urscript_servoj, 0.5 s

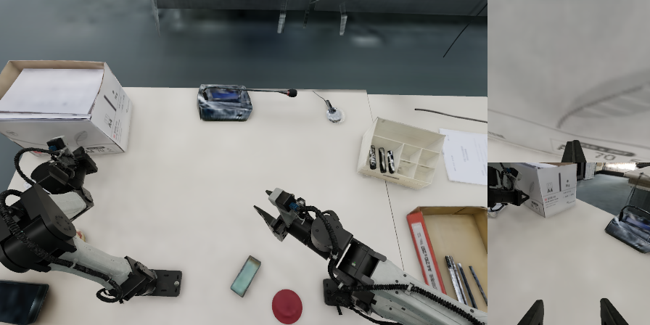R joints 55 59 29 15 2 0, 210 -17 220, 57 77 -27, 80 -60 0, 46. L joints 44 111 42 48 25 8, 386 585 88, 90 29 -33, 31 -95 2, 0. Camera 58 26 835, 38 2 -92, 5 -100 0
servoj([0.9628, 1.0305, 0.5050, 0.2550, 0.0283, 0.0064]) # right
rq_move(130) # right
servoj([0.7673, 1.9308, 0.7269, 0.8406, 0.4324, 0.1373]) # left
rq_move(255) # left

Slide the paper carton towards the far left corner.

servoj([0.7621, 1.9591, 0.7601, 0.8766, 0.3881, 0.1100]) # left
